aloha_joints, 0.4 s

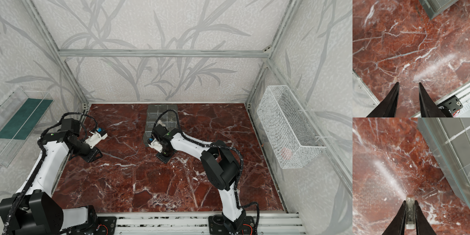R joints 44 115 86 -48 -4 -12, 302 1 46, 11 20 -97, 83 -55 -2, 15. L joints 10 75 64 -64 16 44, 271 308 152, 29 -21 -93, -57 -82 0, 35. Camera -118 -62 888, 64 0 -77, 0 -100 0
[0.182, 1.307, 1.120, -1.111, 0.273, 0.763, 0.37, 0.766, 2.012, 1.497, -0.831, -0.063, -0.205, 0.16]

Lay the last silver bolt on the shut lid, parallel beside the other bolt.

[0.182, 1.307, 1.120, -1.111, 0.273, 0.763, 0.37, 0.689, 2.027, 1.757, -0.847, -0.123, -0.236, 0.00]
